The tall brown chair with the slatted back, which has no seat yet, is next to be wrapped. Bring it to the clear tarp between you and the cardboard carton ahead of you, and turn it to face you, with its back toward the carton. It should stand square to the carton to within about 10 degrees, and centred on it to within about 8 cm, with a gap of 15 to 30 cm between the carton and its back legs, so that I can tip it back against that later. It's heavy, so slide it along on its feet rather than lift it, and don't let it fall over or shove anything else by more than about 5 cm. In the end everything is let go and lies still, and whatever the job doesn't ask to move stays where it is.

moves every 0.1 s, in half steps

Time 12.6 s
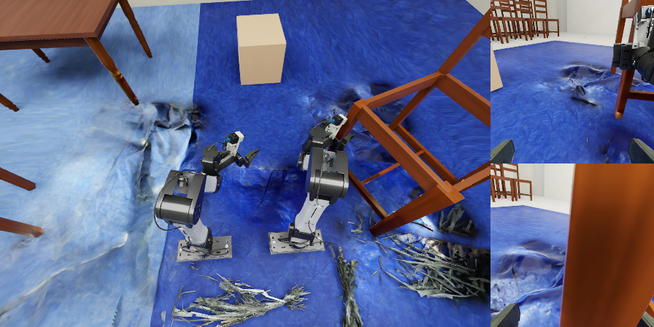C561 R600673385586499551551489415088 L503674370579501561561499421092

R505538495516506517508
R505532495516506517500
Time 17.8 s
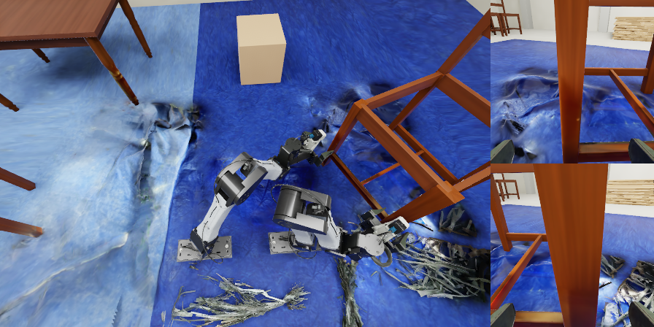C561 R623678294586503551551501414092 L580679373590503543543499410092

R498490500 L506486509
R498494500 L503494505
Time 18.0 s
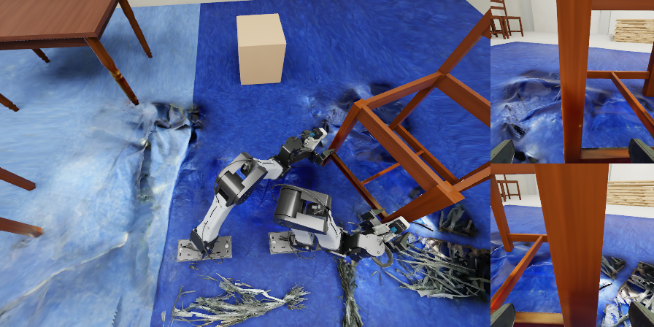C561 R623678294586502552552501414092 L580678373590502544544500410092

R498496500
hold
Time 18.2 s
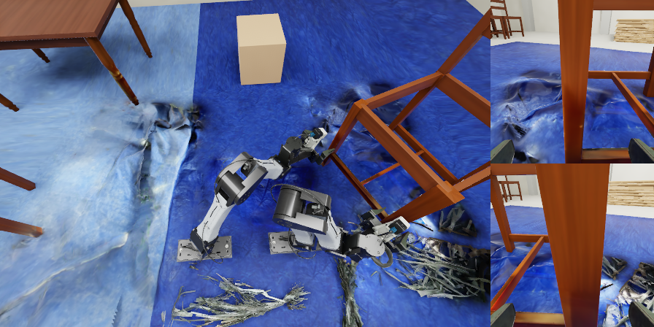C561 R622678294585502552552501415092 L580678374590502544544499410092

hold
hold
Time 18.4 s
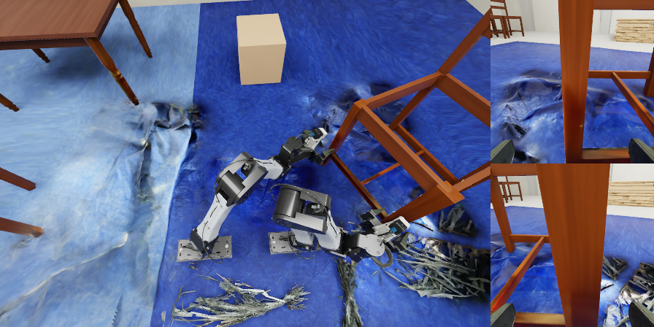C561 R622677294585502552552501415092 L580678374590502544544499410092

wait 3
R516500507500504500500 L518504508
R532500515500508500500 L536506517
